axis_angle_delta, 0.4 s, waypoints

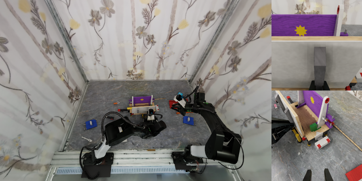R 307 -233 175, 40 71 -57, 87 -49 0, 18. L 303 -53 93, 97 7 -24, 7 -100 0, 10. Camera -127 63 893, 64 -2 -77, -1 -100 1

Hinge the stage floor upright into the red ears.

right position: 0.0 0.0 0.0; rotation: -0.90 -0.40 0.18 0.1; gripper: 1.7
left position: 0.0 -0.9 -0.1; rotation: 0.56 0.60 -0.58 0.9; gripper: 0.0
